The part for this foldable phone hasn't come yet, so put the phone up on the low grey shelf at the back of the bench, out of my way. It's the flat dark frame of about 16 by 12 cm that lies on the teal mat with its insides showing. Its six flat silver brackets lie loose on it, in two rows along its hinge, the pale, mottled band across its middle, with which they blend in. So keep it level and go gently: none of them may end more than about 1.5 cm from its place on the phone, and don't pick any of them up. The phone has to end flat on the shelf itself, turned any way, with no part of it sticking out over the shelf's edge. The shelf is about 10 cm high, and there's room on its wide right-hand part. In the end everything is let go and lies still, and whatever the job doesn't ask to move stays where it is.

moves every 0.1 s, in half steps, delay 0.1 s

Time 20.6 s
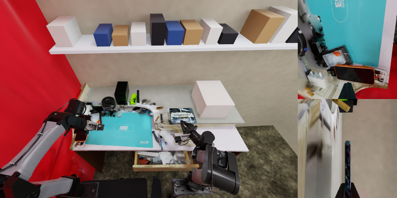C548 R551674356450504586499400504007 L413668343505592539488539409000

R506530502492500502493
R506524508492502502493
R506516506494502502493
R506512506
R508510506
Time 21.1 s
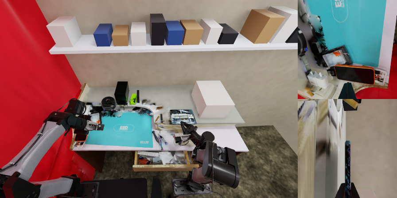C548 R552676356450506587500400506007 L413668343505592539488539409000

R508510506
R508510506
R508510506
R508510506
R506510504
R504508504
R504502504
R504500504
R504498504
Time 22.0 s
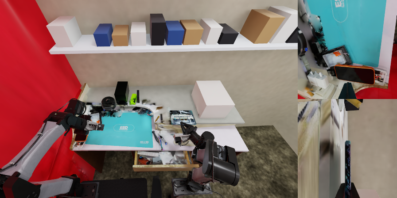C548 R552677356450507586500400509007 L413668343505592539488539409000

R504498504
R504498504
R502498502
R502496502
R502496502
R502496502
R502496502
R504490504508500498493
R506482506516500495493
R506490506516500495493
